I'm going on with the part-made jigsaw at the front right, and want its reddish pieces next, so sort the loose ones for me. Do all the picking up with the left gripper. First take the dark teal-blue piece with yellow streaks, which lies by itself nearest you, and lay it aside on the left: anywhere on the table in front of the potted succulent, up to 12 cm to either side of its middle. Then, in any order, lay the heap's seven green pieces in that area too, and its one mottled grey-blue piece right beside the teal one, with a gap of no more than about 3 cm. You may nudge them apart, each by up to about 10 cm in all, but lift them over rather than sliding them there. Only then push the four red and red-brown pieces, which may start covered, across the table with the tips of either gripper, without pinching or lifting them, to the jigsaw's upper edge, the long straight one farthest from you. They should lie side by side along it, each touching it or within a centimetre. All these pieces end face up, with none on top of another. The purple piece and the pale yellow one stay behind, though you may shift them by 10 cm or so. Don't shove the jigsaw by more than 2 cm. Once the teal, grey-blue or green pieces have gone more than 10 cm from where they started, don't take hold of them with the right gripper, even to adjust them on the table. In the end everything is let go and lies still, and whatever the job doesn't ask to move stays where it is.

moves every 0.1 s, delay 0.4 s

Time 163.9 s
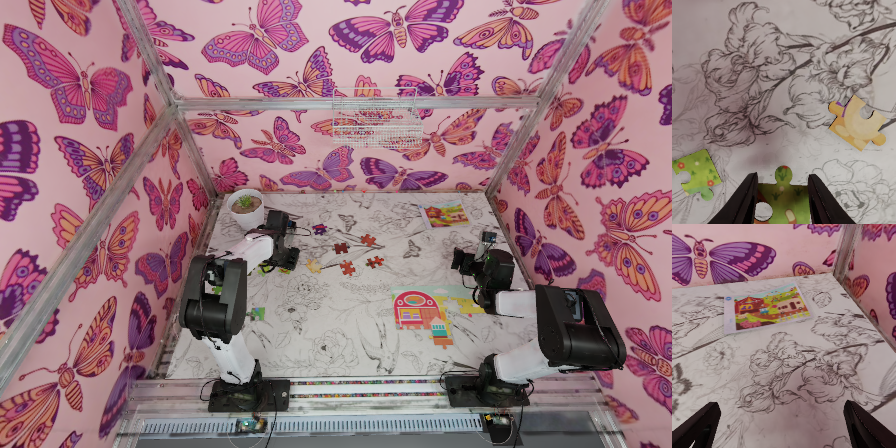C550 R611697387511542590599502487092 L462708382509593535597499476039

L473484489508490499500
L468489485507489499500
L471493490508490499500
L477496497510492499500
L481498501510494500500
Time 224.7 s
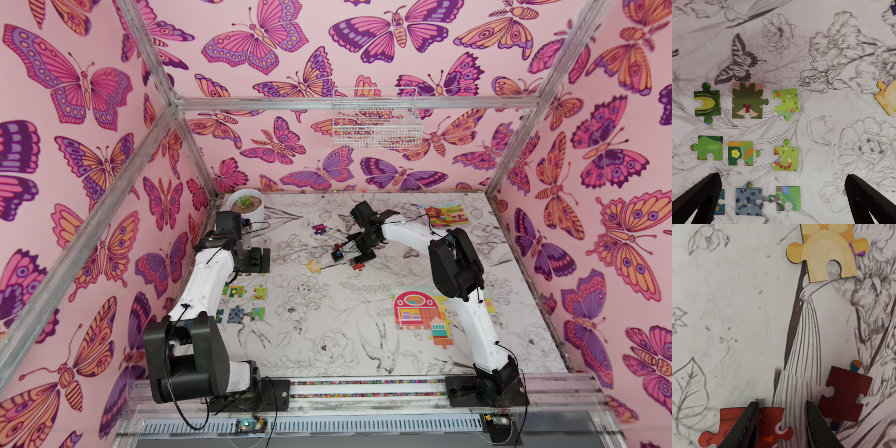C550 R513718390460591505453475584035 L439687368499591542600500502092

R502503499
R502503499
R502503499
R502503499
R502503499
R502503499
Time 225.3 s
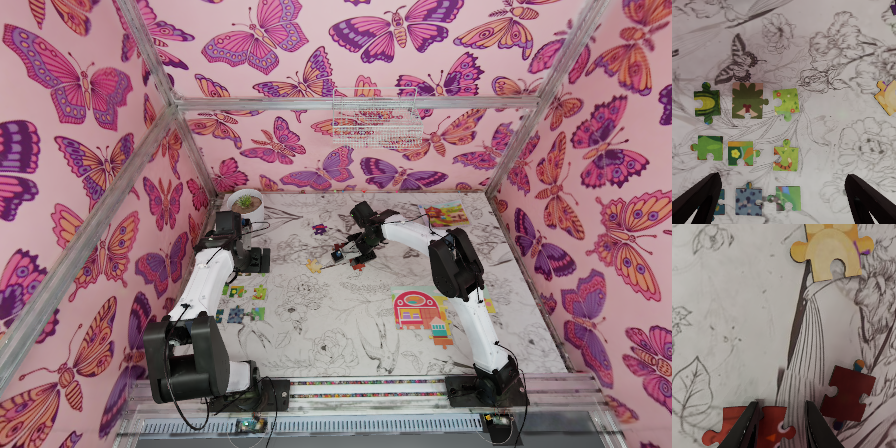C550 R513718389461592504452476584035 L439687368499591542600500502092

R502503499
R502503499
R502503499
R504503503
R506503507
R512503509
R517503511
R523502513
R529502515501502501500
R535502517501505500500
R540501518502507499500
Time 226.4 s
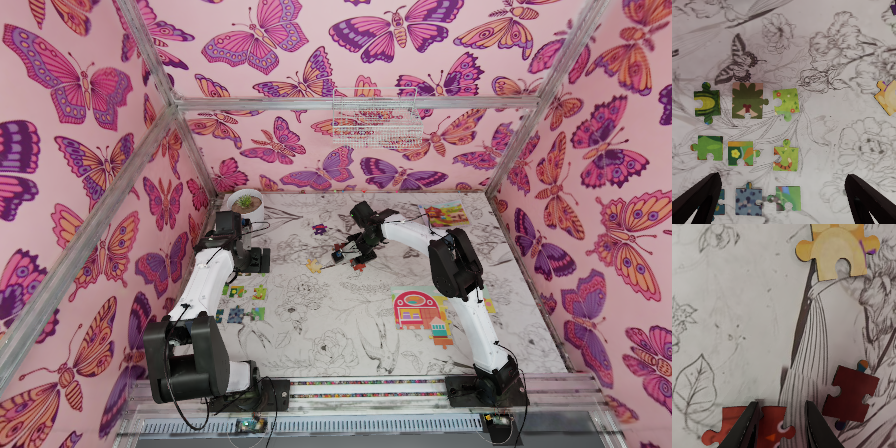C550 R514718389462592503451477584035 L439687368499591542600500502092

R546501519503509498500
R549501520503510498500
R551501521504510497500
R551500521504510497500
R551500520505511497500
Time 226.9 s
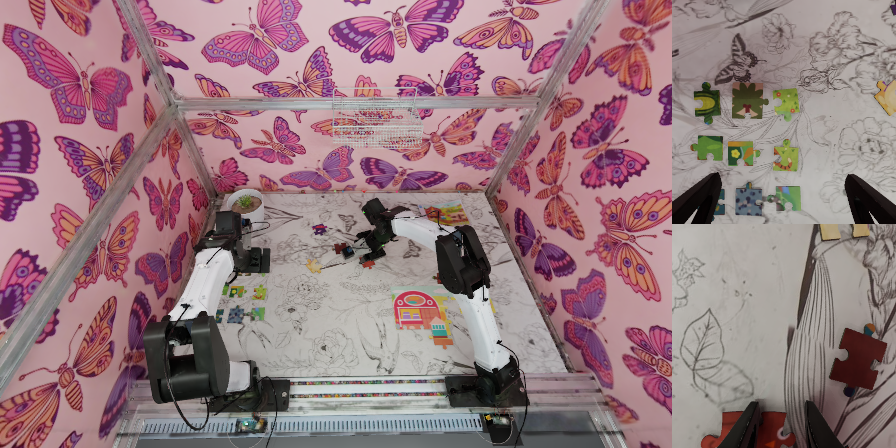C550 R521718391459591501453478586035 L439687368499591542600500502092

R552500519505512497500
R552500518505513497500
R553500518505513497500
R553501516505514496500
R554501515505514496500
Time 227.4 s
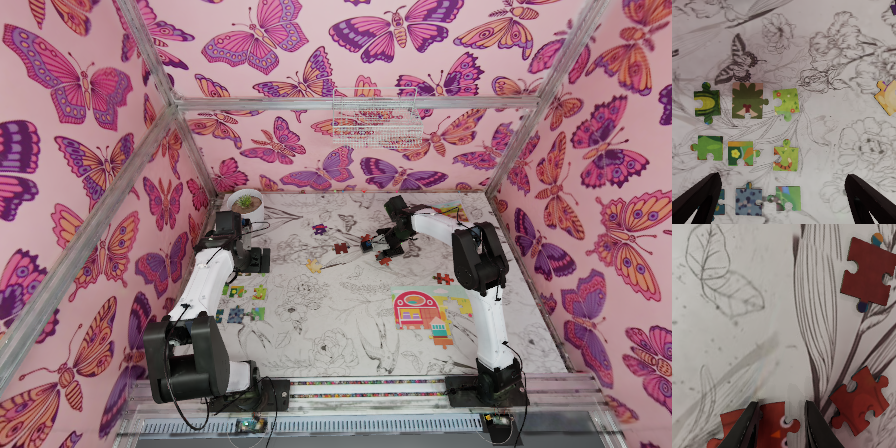C550 R538718395459591504465480591035 L439687368499591542600500502092

R555500513505516496500
R556501512504518496500
R557501509504522495500
R557501507504525495500
R557501503503527495500
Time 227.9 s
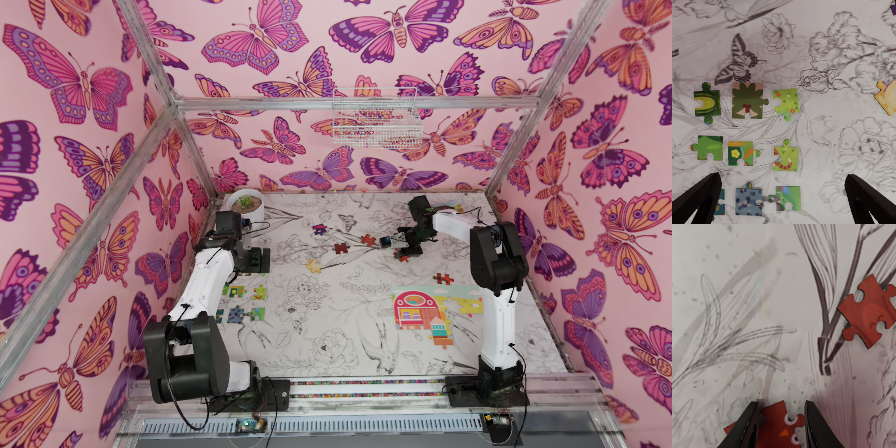C550 R555718398460591510478479595035 L439687368499591542600500502092

R557500501503528495500
R557501497503528495500
R556500494503527495500
R552500491502516495500
R549500489502506496500
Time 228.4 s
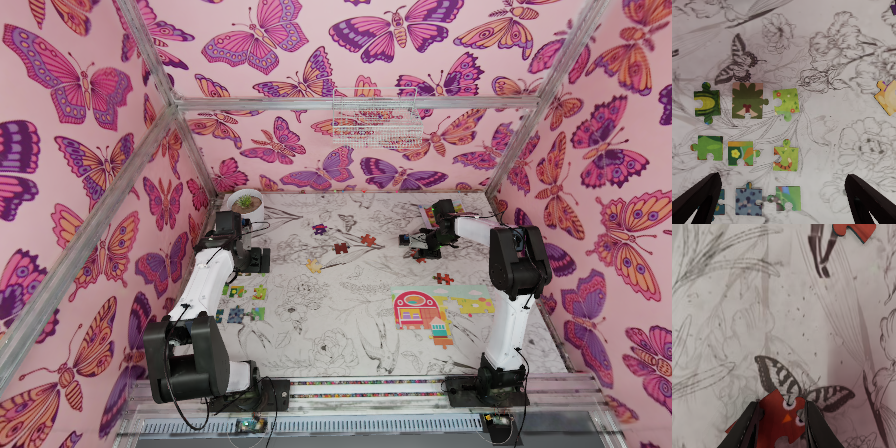C550 R572718397464591520501479598035 L439687368499591542600500502092

R545500485502497496500
R540501480502492496500
R529501482502492496500
R523501482501497496500
R520501483500502496500
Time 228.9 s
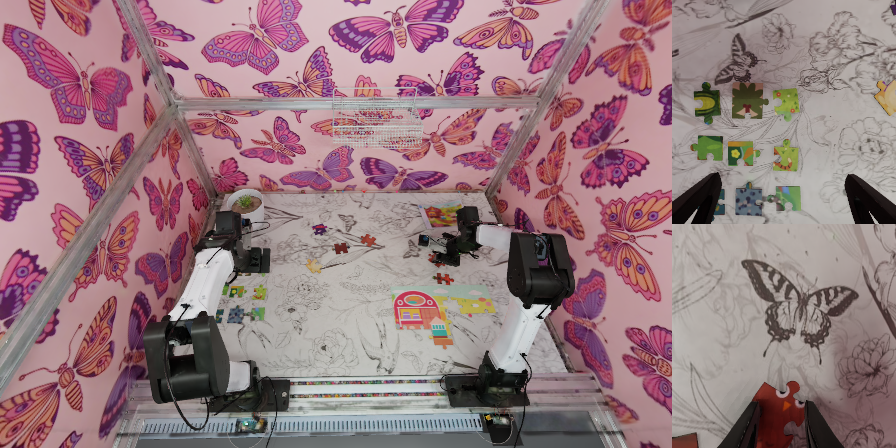C550 R589718393470591527521479595035 L439687368499591542600500502092

R520501483500506497500
R519501486500507497500
R517501488500507497500
R516501490500508497500
R516501491500509497500
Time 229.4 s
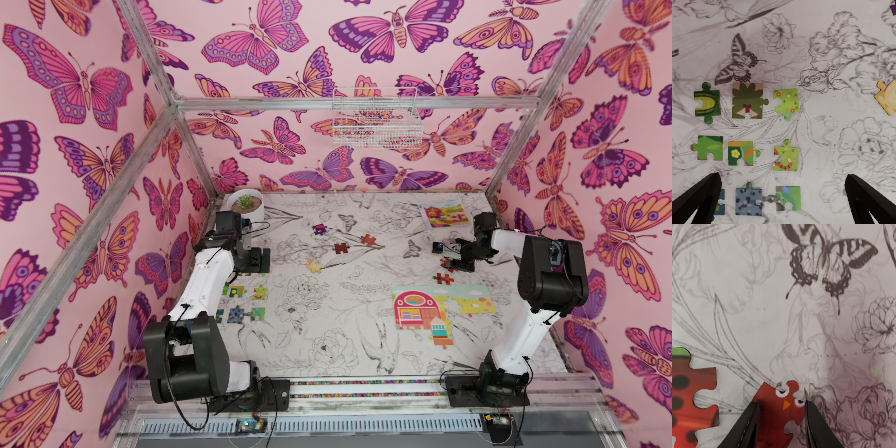C550 R598718387469591527516477596035 L439687368499591542600500502092

R516501490499510498500
R516501490499510498500
R515501492499509498500
R513501494500507498500
R511501496500506497500
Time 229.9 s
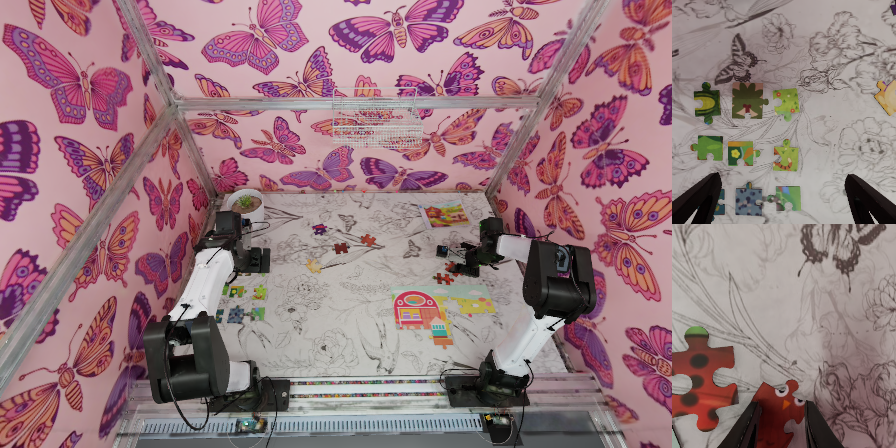C550 R601718384471591529521476595035 L439687368499591542600500502092

R510501496500505497500
R510501496499505497500
R510501497499504497500
R510501496499504497500
R510501496499504497500
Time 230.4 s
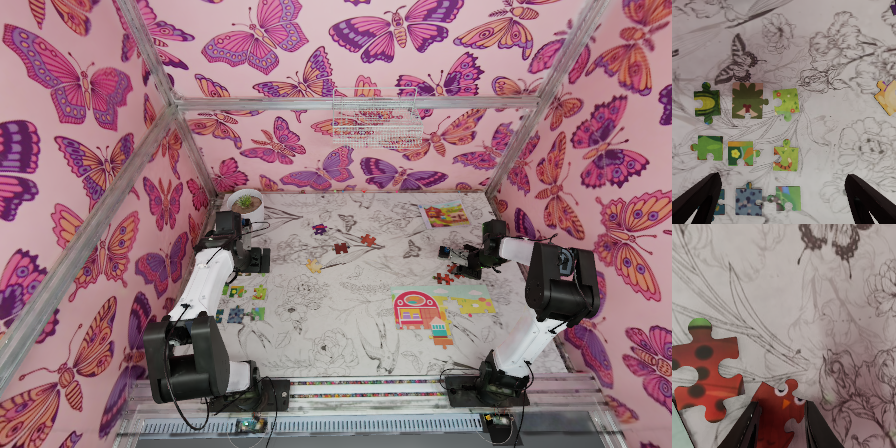C550 R602718382472591530525476594035 L439687368499591542600500502092

R510501496499504497500
R510501497499504497500
R510501496499504497500
R510501496499504497500
R510501496499504497500
R510501497499504497500
R512502494499504497500
R512502492500503498500
R512502491
R511502491
R510502492
R510502492
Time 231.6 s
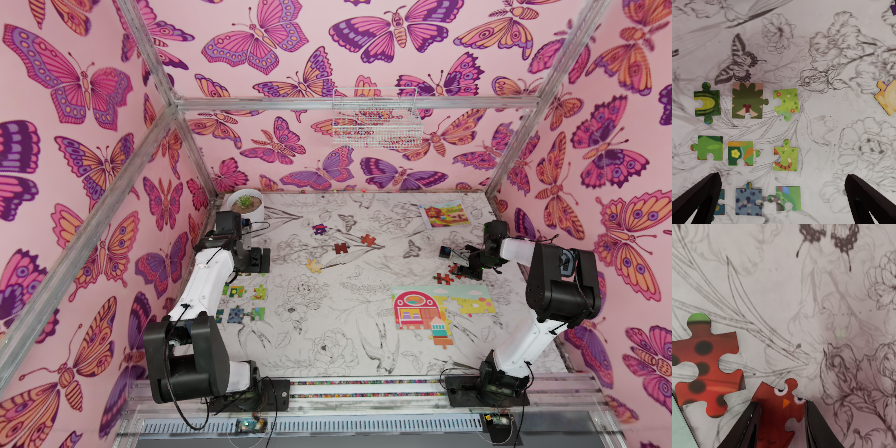C550 R603718382473591531527477593035 L439687368499591542600500502092

R508502493
R506502495
R504502496
R504502497
R504502497
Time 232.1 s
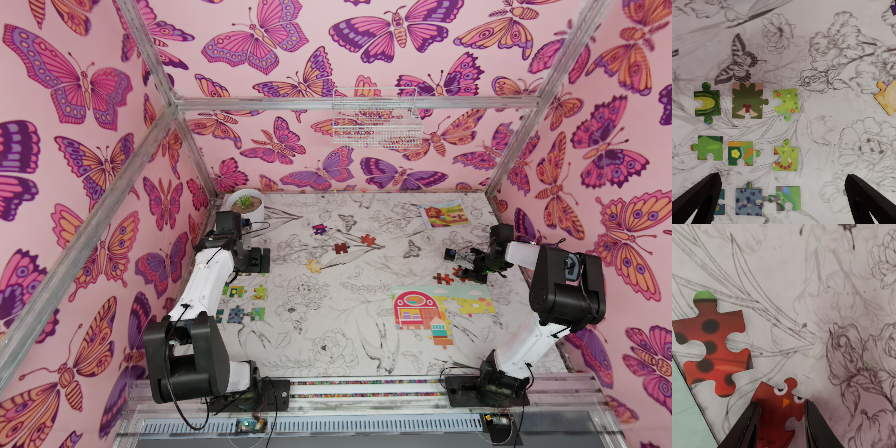C550 R606718379474591532530476592035 L439687368499591542600500502092

R504502497
R504502497
R504502497
R504502497
R504502497
R504502497
R504502497
R504502497
R504502497
R505491504504499497500
R507480512508499496500
R508470519513500495500
R508460528518499495500
R505450531521499496500
R503445531523498497500
R498448536520504501500
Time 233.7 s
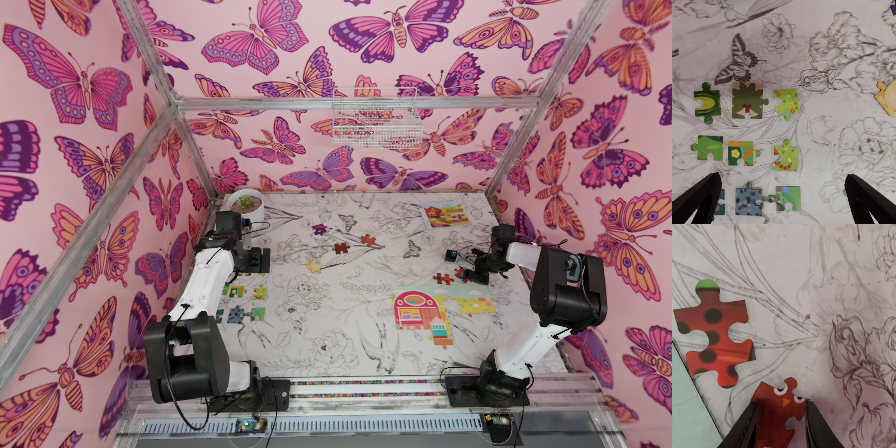C550 R608718378477592531529476593035 L439687368499591542600500502092

R493453541516510505500
R489462545511516509500
R485467547508520511500
R482475545504522514500
R482481541502523515500
